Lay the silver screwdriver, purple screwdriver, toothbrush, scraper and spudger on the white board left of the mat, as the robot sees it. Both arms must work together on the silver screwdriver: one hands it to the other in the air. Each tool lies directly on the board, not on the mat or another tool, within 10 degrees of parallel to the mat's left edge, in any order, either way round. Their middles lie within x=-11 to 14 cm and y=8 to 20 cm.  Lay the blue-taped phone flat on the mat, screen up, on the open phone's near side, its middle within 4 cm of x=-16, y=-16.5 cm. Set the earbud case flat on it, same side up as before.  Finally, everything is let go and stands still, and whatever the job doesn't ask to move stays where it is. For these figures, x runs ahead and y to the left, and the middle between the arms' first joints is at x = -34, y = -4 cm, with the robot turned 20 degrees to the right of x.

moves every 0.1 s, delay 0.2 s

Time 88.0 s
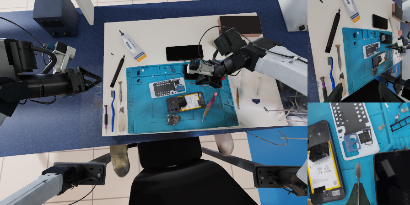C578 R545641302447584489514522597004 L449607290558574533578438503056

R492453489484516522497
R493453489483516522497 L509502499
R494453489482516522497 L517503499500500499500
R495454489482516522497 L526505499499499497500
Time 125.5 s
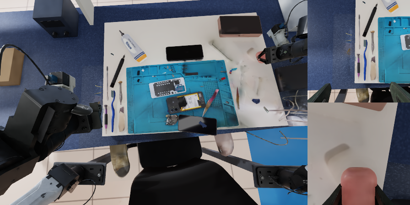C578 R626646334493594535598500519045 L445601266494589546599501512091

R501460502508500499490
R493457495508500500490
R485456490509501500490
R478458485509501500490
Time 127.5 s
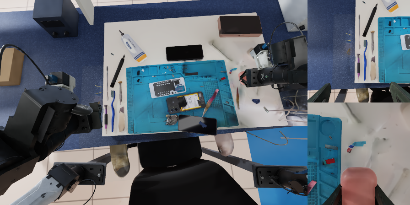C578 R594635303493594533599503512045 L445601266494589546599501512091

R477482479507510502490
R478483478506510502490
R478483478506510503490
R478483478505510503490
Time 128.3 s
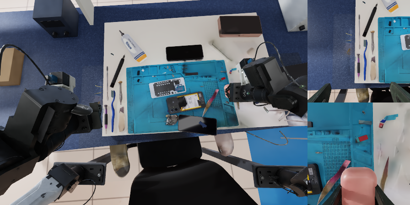C578 R576633288495594533600505502045 L445601266494589546599501512091

R479485478506510503490
R479485479506510504490
R479485480506510504490
R478485481506509504490
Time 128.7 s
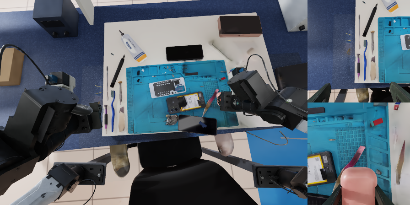C578 R567633279496594533600505497045 L445601266494589546599501512091

R476485482507509504490
R474485483507508504490
R472486484507508504490
R471488486507508505490
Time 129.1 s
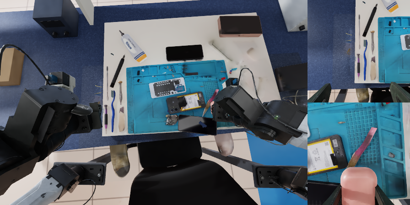C578 R560633270498595532600505493045 L445601266494589546599501512091

R470490487507507505490
R479489494506506504490
R480489496506506504490
R481489497507505504490
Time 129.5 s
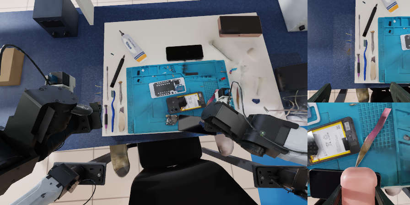C578 R552635262498595532599505490045 L445601266494589546599501512091

R479491495507504504490
R483490497506503504490
R485490500506504504490
R486489501506503504490
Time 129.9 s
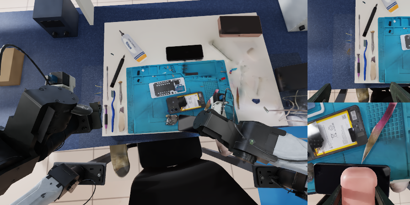C578 R548636259499595532599505488045 L445601266494589546599501512091

R485490500506502504490
R486490500506502504490
R485490501507502504490
R485490502507502504490
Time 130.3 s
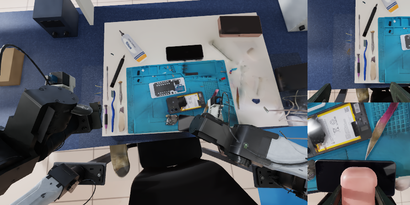C578 R546637257499595532599506487044 L445601266494589546599501512091

R486489503507502504490
R487487505507502504490
R489486506507502505490
R490486506506502505490
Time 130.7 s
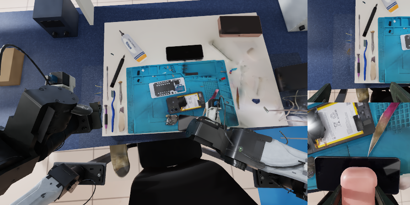C578 R545638255500595532599505486044 L445601266494589546599501512091

R490486506506501504490
R490486506506501504490
R491487506506501504490
R495491504504501503490
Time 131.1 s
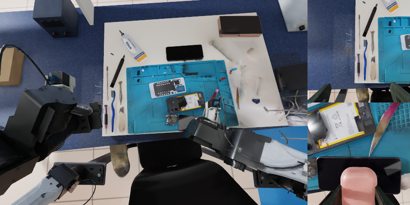C578 R544637255499594533599506486044 L445601266494589546599501512091

R497493503503501502490
R498493502
R497494501
R498495500
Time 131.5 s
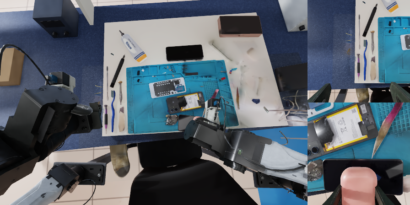C578 R543636256499593537599507485044 L445601266494589546599501512091

R498495500
R499496500
R499498500
hold
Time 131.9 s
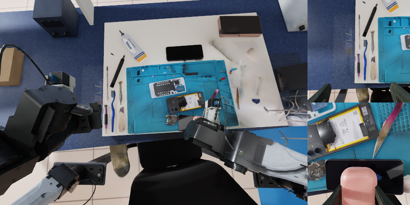C578 R542635256498592538598509485044 L445601266494589546599501512091

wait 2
R501504501499500499490
R502508502498499498490
R503513501498500497490
R504516500497500495490
R506520499496500494490
R506520500496500494490
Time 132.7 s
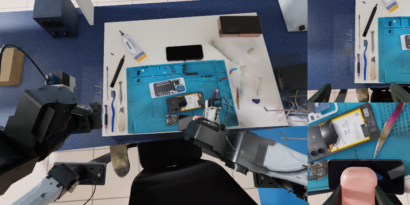C578 R542635257497592538598510485044 L445601266494589546599501512091

R508522499496500493490
R508523498496500493490
R507522498496500493490
R508521498496500494490
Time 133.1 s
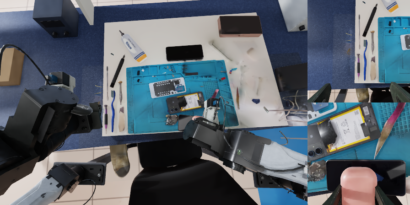C578 R542636257498593538598508485044 L445601266494589546599501512091

R508520499496500494490
R508520499496500494490
R508521498496500494490
R507520498496500494490
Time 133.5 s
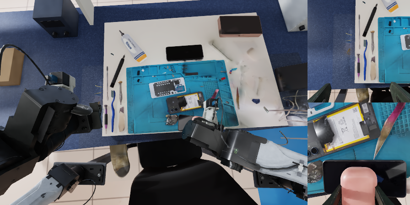C578 R542638256499593537599507485044 L445601266494589546599501512091

R507518498496500494490
R507517498497500495490
R506516499497500495490
R507515499497500495490
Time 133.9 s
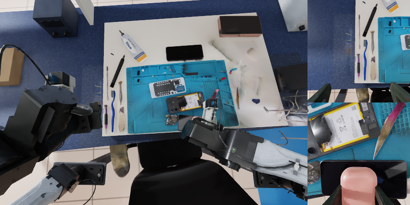C578 R542639256501593537599505485044 L445601266494589546599501512091

R506513499497499496490
R504508498498499498490
R503504498
R503504499
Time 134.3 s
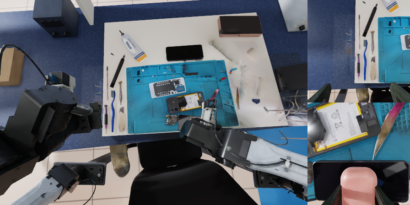C578 R543642256503594535599502485044 L445601266494589546599501512091

R503504499
R503503499
R503503500
R503503500
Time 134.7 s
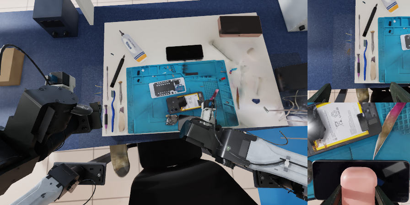C578 R543642256503594535599502486044 L445601266494589546599501512091

R503503500
R503502499
R503502499
R502501499
hold
R501500500500500500524
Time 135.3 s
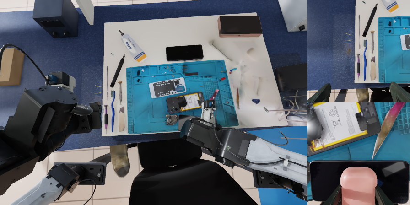C578 R543642256504594534599502486044 L445601266494589546599501512091

R501499500500500500524
R501498500500500500520
R500496500
R499490500501500502500
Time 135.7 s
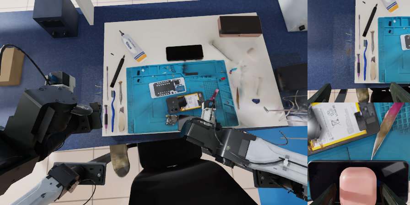C578 R544643256504594534599501486067 L445601266494589546599501512091

R499484500502500503500
R499470500504500507500
R499455500506500510500
R500447500507500511500
R501448499506500509500
R506454497507501508513
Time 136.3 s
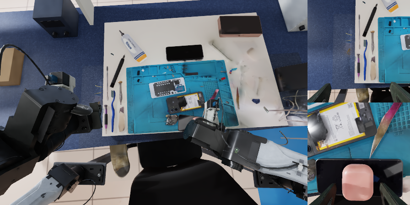C578 R544637256499593536599506486067 L445601266494589546599501512091

R507456496508501510513
R511455494509501512515
R514457491509501513509
R515461489508501510507
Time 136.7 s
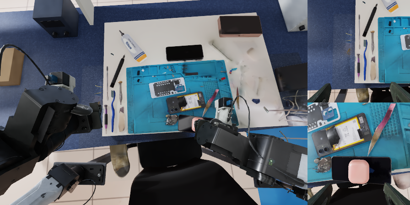C578 R546625255491591541598515486082 L445601266494589546599501512091

R515464488507501508500
R511474491505501505500
R507484495504501503500
R503491497503501502500
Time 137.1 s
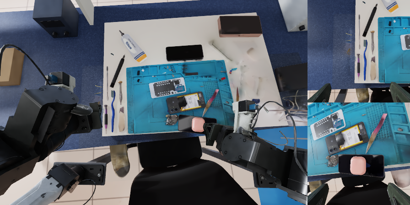C578 R551614252483587546596526487091 L445601266494589546599501512091

R503494497
R502492497
R501491498
R501491499
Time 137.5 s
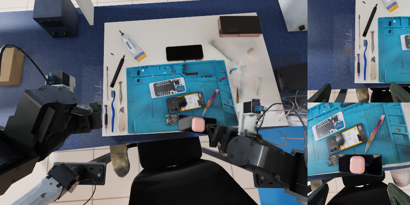C578 R552613251483586547596526487091 L445601266494589546599501512091

R501495499
R500497499
R500499500
hold
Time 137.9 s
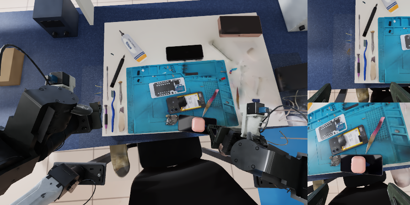C578 R552612251481585549595528487091 L445601266494589546599501512091

hold
hold
hold
hold
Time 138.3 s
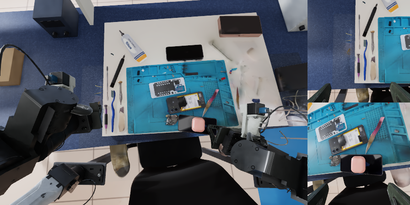C578 R552612251482585549595528487091 L445601266494589546599501512091

hold
hold
hold
hold
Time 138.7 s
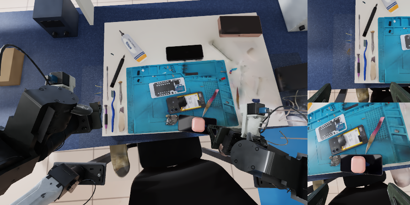C578 R552612251482585549595528487091 L445601266494589546599501512091

hold
hold
hold
hold
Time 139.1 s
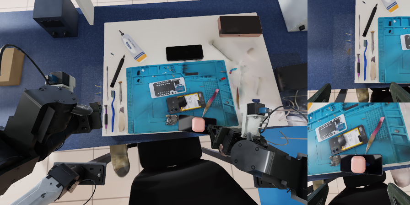C578 R552611251482585549595528487091 L445601266494589546599501512091

done
